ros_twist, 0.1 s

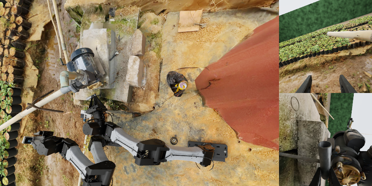R 288 295 165, 92 35 -14, 11 10 99, 15. L 53 622 262, 2 100 0, 95 -2 -30, 49. Camera 303 -201 883, 1 30 -95, 0 -95 -30

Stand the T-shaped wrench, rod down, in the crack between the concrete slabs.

right_twist: {linear: {x: 0.016, y: -0.003, z: -0.020}, angular: {x: 0.04, y: 0.12, z: -0.01}}
right_gripper: {position: 0.000}
left_twist: {linear: {x: 0.000, y: 0.000, z: 0.000}, angular: {x: 0.00, y: 0.00, z: 0.00}}
left_gripper: {position: 0.050}
